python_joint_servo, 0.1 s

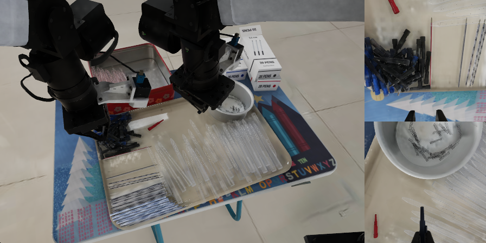R joints 49 116 96 -69 13 94, 281 -38 100, 17 -13 -98, -70 -72 -3, 6. L joints -28 88 59 -57 6 45, 233 165 89, 3 -12 -99, -96 -27 0, 22. Camera -72 42 491, 63 -7 -78, -7 -100 4
right.servo_j([0.862, 2.029, 1.671, -1.204, 0.222, 1.632])
right.gripper.move(0.006)
left.servo_j([-0.489, 1.529, 1.032, -0.988, 0.101, 0.794])
left.gripper.move(0.022)

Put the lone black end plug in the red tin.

right.servo_j([0.874, 2.036, 1.800, -1.171, 0.324, 1.354])
right.gripper.move(0.000)
